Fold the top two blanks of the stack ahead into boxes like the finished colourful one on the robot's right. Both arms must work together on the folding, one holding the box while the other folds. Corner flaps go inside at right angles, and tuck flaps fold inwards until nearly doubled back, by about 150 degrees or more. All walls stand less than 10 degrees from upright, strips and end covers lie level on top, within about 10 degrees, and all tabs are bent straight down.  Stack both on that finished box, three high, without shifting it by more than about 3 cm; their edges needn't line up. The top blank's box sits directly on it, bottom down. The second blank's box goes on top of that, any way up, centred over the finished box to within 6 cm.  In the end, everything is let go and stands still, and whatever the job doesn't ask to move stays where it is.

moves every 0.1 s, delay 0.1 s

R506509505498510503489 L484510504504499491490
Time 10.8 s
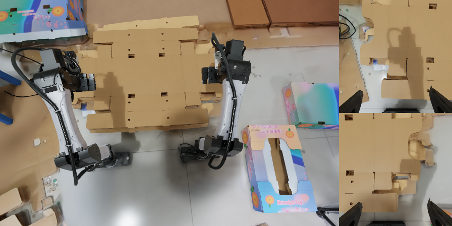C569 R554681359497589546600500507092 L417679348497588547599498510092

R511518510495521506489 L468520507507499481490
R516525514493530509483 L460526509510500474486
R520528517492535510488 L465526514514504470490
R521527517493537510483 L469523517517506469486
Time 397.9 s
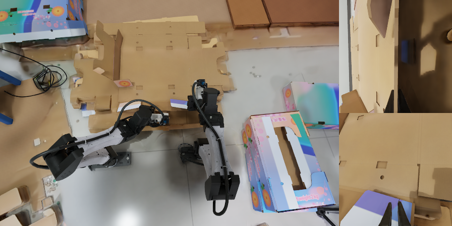C569 R534718354466562571594529519007 L489729345539553575502581441003

R523481518505492515506
R524480519506492515509
R526480520506493515506
R528481520506494514500
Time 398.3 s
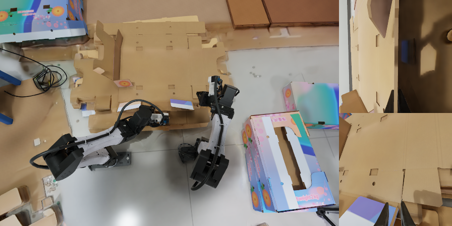C569 R546717359457558569587546516016 L489729345539553575502581441003

R530482520506495513507
R532481521506496513507
R533482522506497512500
R535484522506498511507
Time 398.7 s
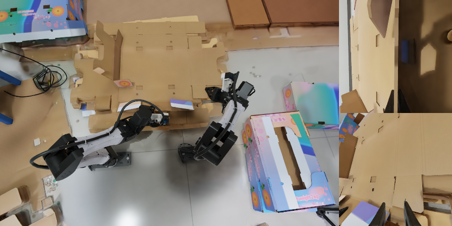C569 R557716364447551568578562514024 L489729345539553575502581441003

R537486522506499511507
R538487522505499511500
R539488522505499511507
R540488523506499510507
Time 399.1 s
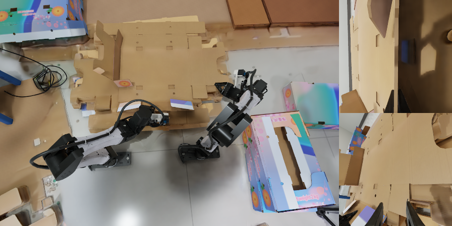C569 R569714370441543569566574511032 L489729345539553575502581441003

R540489523506500510500
R541491523506500510506
R542492523505501510506
R543494523505501509500
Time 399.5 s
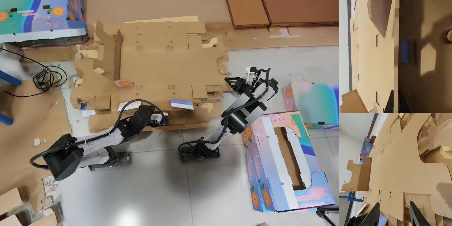C569 R582713376436534569553584508041 L489729345539553575502581441003

R536508518505501507500
R528521514506501504500
R521528509505500503500
R513526506504500501500
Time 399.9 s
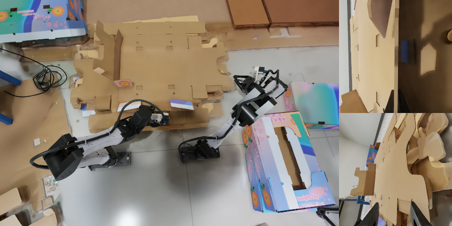C569 R593717380434526571544590507042 L489729345539553575502581441003

R509522504505500498500
R504518503504500498500
R502519501
R501521500
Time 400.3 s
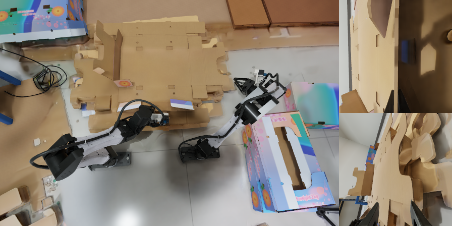C569 R595723381434525571544589509042 L489729345539553575502581441003

R501519500
R501517500
R500516500
R500516500
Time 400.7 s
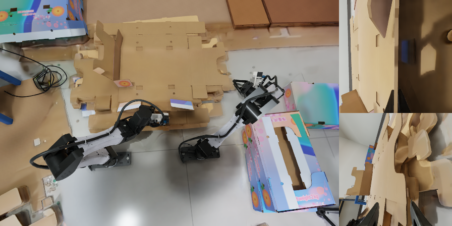C569 R595727380434525571544590509042 L489729345539553575502581441003

R501516500
R501513501
R501510501
R500508501
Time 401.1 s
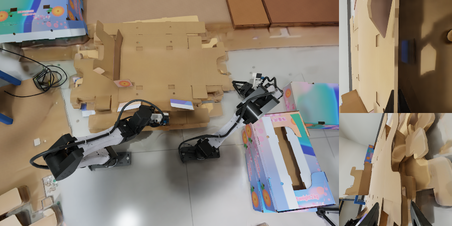C569 R595729380434524571543590509042 L489729345539553575502581441003

R500508501
R501508501
R501507501
R500506501
R500503501
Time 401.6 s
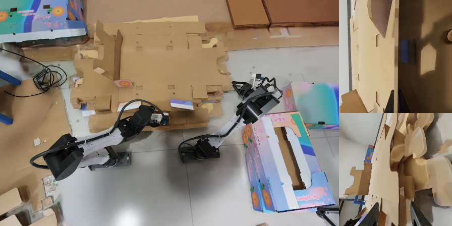C569 R595730380434524571543590509042 L489729345539553575502581441003

hold
hold
hold
R493503506
R487504511499499499500
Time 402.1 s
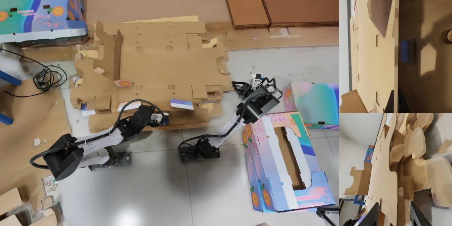C569 R596731380435524572544589511042 L489729345539553575502581441003

R479499512497500501500
R473490515497499502500
R472482514496500503500
R474478514497501503500
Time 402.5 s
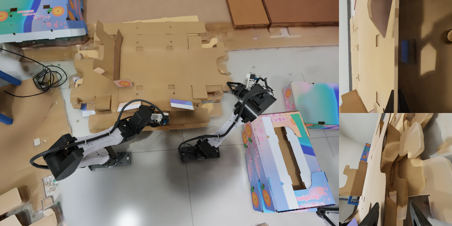C569 R590737384435525572547587513042 L489729345539553575502581441003

R474479513496501504500
R473482513494501506500
R481484508494501505500
R490486504494501505500
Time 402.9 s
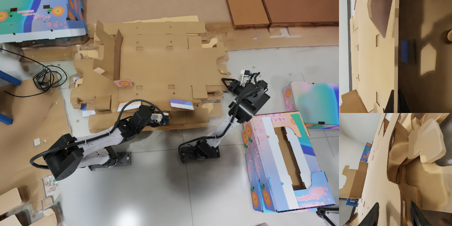C569 R583735389435524572547588513042 L489729345538553575502581441003

R496480501497501502500
R496474501
R496468501500500498491
R497465502501500497491
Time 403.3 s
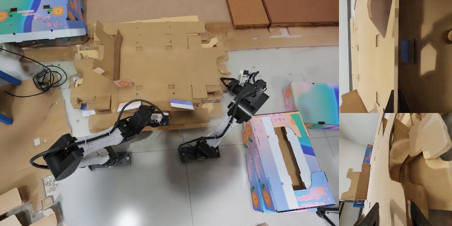C569 R582734388434524571542590508040 L489729345538553575502581441003

R498464502502500497489
R499464503502500497493
R500468504503500496500
R501472505504500495500
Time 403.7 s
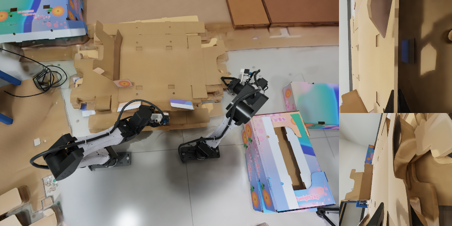C569 R581729387434525571541591506028 L489729345538553575502581441003

R501476505504500495500
R501478505503500496500
R501478505503500496472
R501478505503500495472
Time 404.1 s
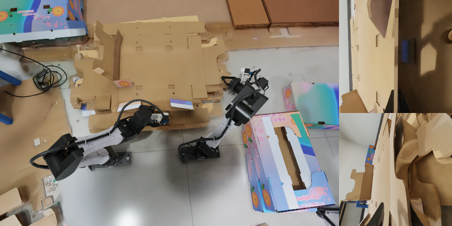C569 R581728387434525571541591506018 L489729345538553575502581441003

R501481505503499496492
R502487505503499496500
R503494503502500497500
R503497501502500497500 L500502499
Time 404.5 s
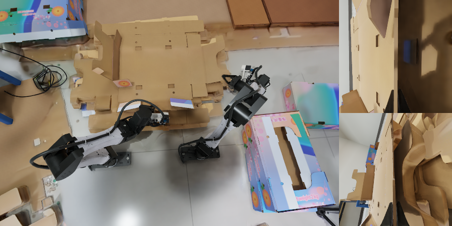C569 R580724388434525571542590507004 L489729345538553576504581442003

R503498501502500498497 L500502499
R503498501 L500502498
R502498501 L501502498
R501499501 L500502498
L500503499
L500503499
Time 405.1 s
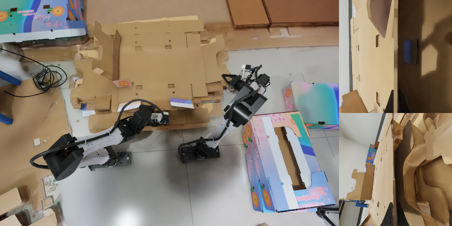C569 R580723388434525571543590509004 L489728345538553576504581442003

L500503498
L500503498
L500503498
L500503498
L500503498
L500503498
L500503498
R498488499500501494497 L500503498
R495476497501502488497 L500503498
